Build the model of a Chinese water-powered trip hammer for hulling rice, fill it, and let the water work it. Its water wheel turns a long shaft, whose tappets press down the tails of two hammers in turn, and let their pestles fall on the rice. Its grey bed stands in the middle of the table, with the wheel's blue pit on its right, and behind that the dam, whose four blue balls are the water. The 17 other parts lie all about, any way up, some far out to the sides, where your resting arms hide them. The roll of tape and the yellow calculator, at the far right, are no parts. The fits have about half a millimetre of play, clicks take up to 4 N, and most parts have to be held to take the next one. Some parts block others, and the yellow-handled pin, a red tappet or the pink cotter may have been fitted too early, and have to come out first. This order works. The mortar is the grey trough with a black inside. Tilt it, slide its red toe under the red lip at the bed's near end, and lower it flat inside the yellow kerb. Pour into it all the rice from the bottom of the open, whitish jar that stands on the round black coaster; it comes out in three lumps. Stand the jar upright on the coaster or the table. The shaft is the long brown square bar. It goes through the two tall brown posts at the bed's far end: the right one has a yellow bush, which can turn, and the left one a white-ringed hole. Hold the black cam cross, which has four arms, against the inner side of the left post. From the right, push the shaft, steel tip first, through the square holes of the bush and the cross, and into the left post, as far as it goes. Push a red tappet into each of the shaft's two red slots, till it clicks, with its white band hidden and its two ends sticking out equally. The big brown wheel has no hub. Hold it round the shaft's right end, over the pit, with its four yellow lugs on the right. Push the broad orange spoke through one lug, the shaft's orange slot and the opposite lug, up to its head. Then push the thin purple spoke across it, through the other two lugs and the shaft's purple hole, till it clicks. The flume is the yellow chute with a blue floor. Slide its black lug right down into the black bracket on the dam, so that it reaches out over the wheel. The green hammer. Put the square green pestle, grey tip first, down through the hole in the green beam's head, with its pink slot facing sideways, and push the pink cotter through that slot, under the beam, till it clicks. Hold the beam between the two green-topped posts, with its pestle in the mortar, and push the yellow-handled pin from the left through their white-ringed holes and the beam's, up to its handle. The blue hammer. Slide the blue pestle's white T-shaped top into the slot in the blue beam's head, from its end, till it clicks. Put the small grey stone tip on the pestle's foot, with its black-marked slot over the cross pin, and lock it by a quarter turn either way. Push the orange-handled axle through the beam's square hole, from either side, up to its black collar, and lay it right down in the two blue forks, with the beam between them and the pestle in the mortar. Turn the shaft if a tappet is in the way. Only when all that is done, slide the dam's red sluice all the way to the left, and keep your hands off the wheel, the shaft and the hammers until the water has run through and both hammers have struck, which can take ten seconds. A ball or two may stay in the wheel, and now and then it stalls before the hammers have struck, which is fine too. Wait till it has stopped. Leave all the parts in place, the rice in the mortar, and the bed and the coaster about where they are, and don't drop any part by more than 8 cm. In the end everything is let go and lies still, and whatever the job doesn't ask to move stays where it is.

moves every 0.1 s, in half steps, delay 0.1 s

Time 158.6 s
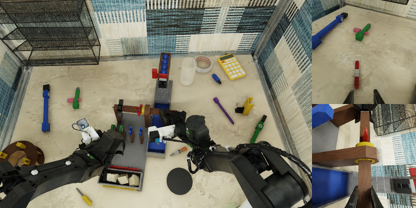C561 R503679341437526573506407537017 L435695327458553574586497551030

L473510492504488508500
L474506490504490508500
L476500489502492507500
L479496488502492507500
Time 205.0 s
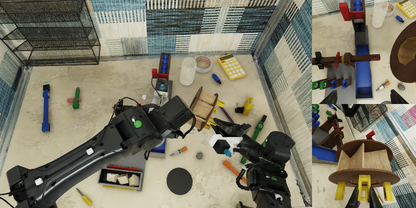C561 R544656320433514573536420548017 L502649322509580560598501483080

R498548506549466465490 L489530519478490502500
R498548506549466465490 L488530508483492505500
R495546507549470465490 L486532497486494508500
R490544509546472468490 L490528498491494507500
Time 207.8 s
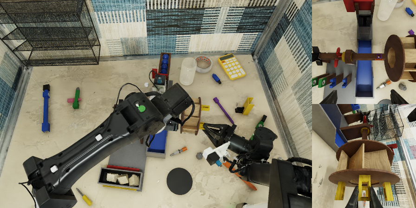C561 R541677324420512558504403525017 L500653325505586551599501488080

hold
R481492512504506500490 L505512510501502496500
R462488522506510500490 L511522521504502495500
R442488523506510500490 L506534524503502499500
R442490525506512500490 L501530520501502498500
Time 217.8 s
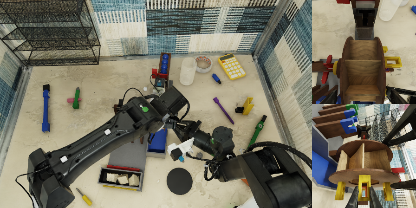C561 R512676328420510559504403523017 L501666332507585553599500488080

L502512511
L503512510
L502512505
L503508503
hold
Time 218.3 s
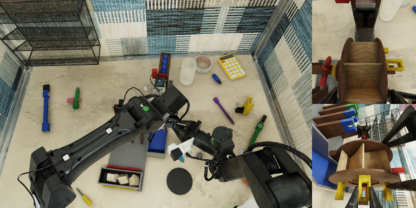C561 R512676328420511559504403523017 L501667334506585553599500488080

hold
L500500500500500500460
L500498500500500500460
L500498500500500500460
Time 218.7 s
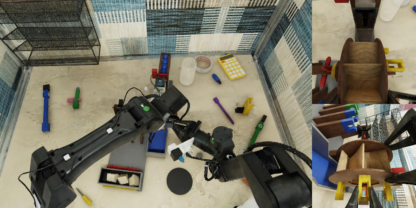C561 R513676328420511559504403523017 L501667334506585553599500488060

L503498497498500499460
L503498499498500499460
L503498499498500499460
hold
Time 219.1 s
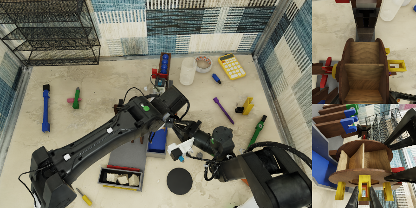C561 R513677328420511559504403523017 L501667334506585553599501488059

hold
hold
hold
R500500500501498498517
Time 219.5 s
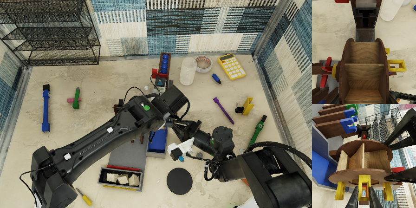C561 R513677328420511559504403523017 L501667334506585553599501488059

R500500500501498498517
R500500500501498498514
L502492501
L501488503
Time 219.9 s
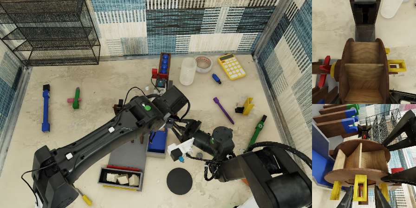C561 R513677328420511559503402522032 L501669333505586551599502488059

L501488503
R507498494 L501488503
R513496488 L501488503
R523494479497498501500 L501488503
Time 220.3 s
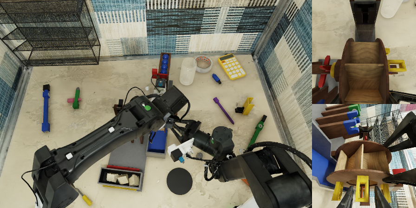C561 R512677328419511558503403523032 L501669333505586551599501488059

R529498472 L499490502
R530502471 L499490502
R520504475496496499500 L499492502
R516504480 L499492502
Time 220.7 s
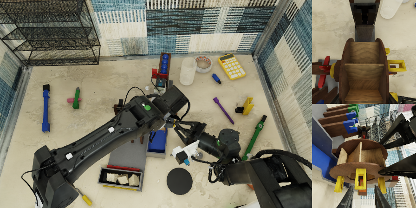C561 R517675325419511558503403523032 L501669334505586551599501488059

R517502483498498499500 L497492501
R519504484 L497492501
R519504484498502499500 L498494499
R518504485 L498494499
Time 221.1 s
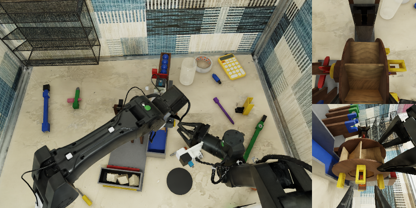C561 R519675324419511557503403522032 L501668334506585552599501488059

R516504485498504499500 L498494499
R513504488 L496496500
R508504490
R507506494
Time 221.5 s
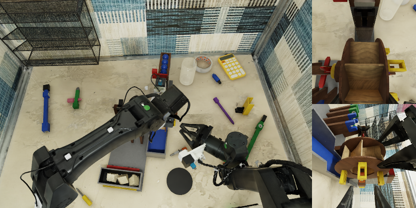C561 R521674322419510558503402522032 L501667334506585552599500488059

R506508496 L498504499
R504508495 L499506497
R504508495 L498506499
R504506495 L498506499
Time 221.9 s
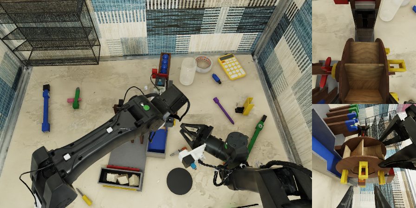C561 R521674322419511558503403522032 L501667334506585552599500488059

R503504497
hold
hold
hold
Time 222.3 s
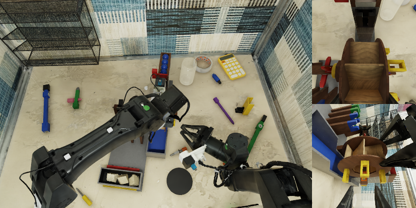C561 R521675322420512558503403523032 L501668334506585552599500488059

hold
R507498505492508510500
R514496507482518521500
R520500510473526528500
R524504511469530531500
R526506512466532534500
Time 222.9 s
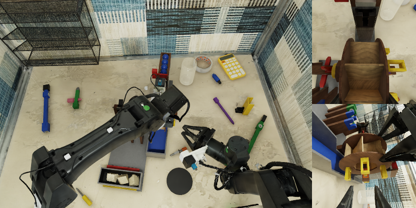C561 R523676321423511563512406531032 L501668334506585552599501488059

R527508512463534536500
R529510513463534537500
R527508512463534537500
R527506512465534536500
